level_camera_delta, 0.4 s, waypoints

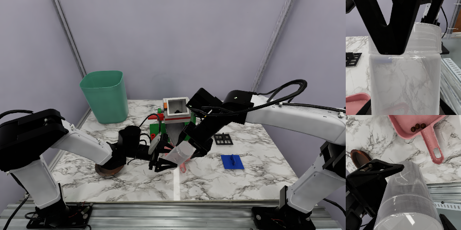R 51 440 335, -50 86 3, 77 46 -44, 62. L 13 500 341, 98 18 -8, -7 -2 -100, 62. Camera 636, 1 64 77, 100 -1 0

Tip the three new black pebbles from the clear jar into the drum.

R509488498499500500490 L500503502502500500475
